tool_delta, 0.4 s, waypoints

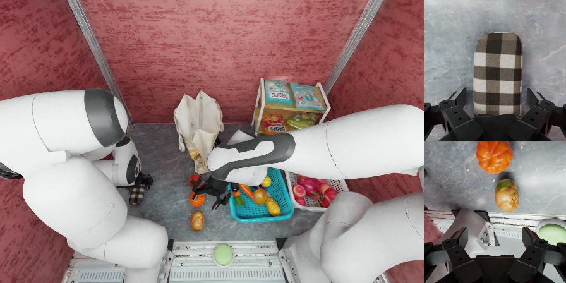R -20 701 270, -44 81 -38, 89 37 -25, 76. L -352 852 401, -6 99 -10, -99 -7 -8, 85. Camera 870, 1 77 64, 100 -1 0

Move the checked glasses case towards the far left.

R500500500500500500499 L500500500500500500460
